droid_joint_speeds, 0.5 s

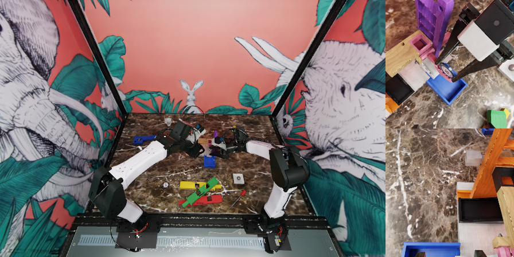R joints 16 107 62 -14 -55 -58, 346 -61 101, 7 88 -48, 100 -4 7, 39. L joints -37 86 72 -35 15 1, 301 19 207, 35 -60 -72, -73 -66 20, 53. Camera -129 56 874, 64 -1 -77, 1 -100 1

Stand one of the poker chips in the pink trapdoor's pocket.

[0.00, 0.03, 0.00, 0.02, 0.01, 0.02, 0.74, 0.00, 0.00, 0.00, 0.00, 0.00, 0.00, 0.45]
